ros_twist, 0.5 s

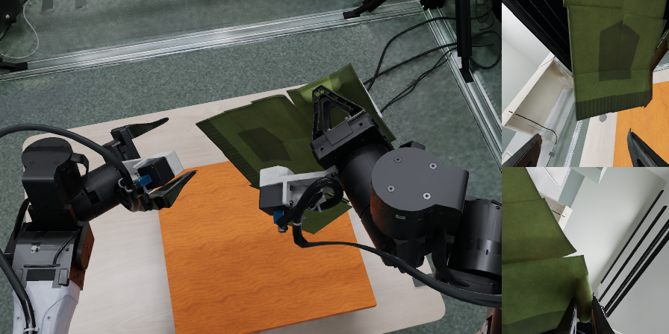R 295 -78 570, 98 14 -12, 4 48 88, 12. L 374 101 386, 45 -87 -21, -77 -25 -59, 80. Camera -11 72 1064, 44 -10 -89, -21 -98 0

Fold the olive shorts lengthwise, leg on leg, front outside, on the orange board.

right_twist: {linear: {x: 0.000, y: 0.000, z: 0.000}, angular: {x: 0.00, y: 0.00, z: 0.00}}
right_gripper: {position: 0.000}
left_twist: {linear: {x: 0.060, y: -0.105, z: -0.027}, angular: {x: 0.08, y: 0.05, z: 0.08}}
left_gripper: {position: 0.079}
